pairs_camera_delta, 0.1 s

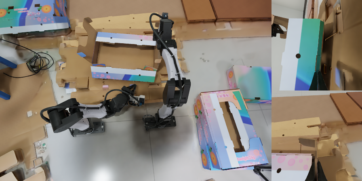R 150 -359 926, 3 -60 80, 100 5 -1, 3. L -8 -27 943, 54 -66 53, 3 64 77, 0. Camera 1017, 3 -36 -93

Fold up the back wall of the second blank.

R: position x=-2 y=+1 z=+3 rotation rx=-0.3 ry=-0.9 rz=+0.4 grip=-3 | L: position x=-1 y=+1 z=+29 rotation rx=+1.3 ry=-4.9 rz=+3.7
